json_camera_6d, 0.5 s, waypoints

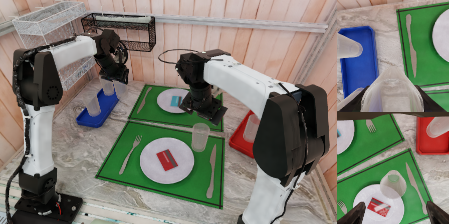R 120 18 651, 20 52 83, 80 40 -45, 91. L -220 -141 863, 13 39 91, 95 21 -23, 60. Camera 627, 0 -75 -67
{"right": {"position": [0.120, 0.018, 0.651], "rotation": [0.560, -0.757, 0.338, 0.803, 0.395, -0.446], "gripper": 0.091}, "left": {"position": [-0.220, -0.141, 0.863], "rotation": [0.280, -0.897, 0.341, 0.951, 0.211, -0.227], "gripper": 0.060}}

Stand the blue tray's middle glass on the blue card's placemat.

{"right": {"position": [0.120, 0.018, 0.651], "rotation": [0.560, -0.756, 0.339, 0.803, 0.395, -0.446], "gripper": 0.092}, "left": {"position": [-0.093, -0.131, 0.842], "rotation": [0.447, -0.857, 0.255, 0.861, 0.336, -0.381], "gripper": 0.055}}
